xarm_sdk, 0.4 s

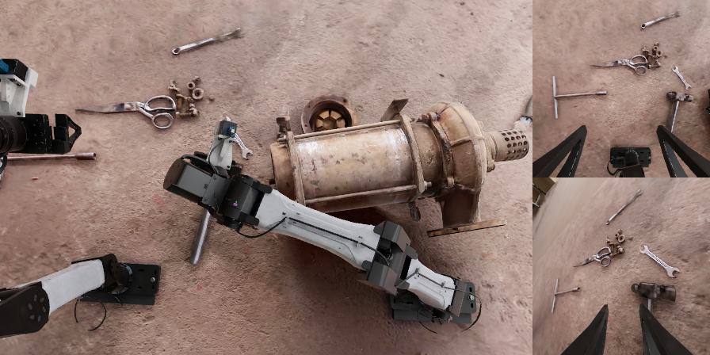R 270 158 169, 63 35 -69, -4 -87 -48, 41. L 275 427 296, 42 -1 -91, -1 -100 0, 95. Camera 56 -3 882, 24 4 -97, 5 -100 -3
right.set_servo_cartesian([270.3, 157.5, 169.1, -145.1, -32.3, -23.4])
right.set_gripper_position(368)
left.set_servo_cartesian([275.3, 427.1, 295.6, 179.8, -25.0, -0.2])
left.set_gripper_position(850)

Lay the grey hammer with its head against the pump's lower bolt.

right.set_servo_cartesian([247.9, 146.7, 114.8, -152.9, -38.3, -27.6])
right.set_gripper_position(414)
left.set_servo_cartesian([275.1, 427.1, 295.6, 179.8, -25.0, -0.2])
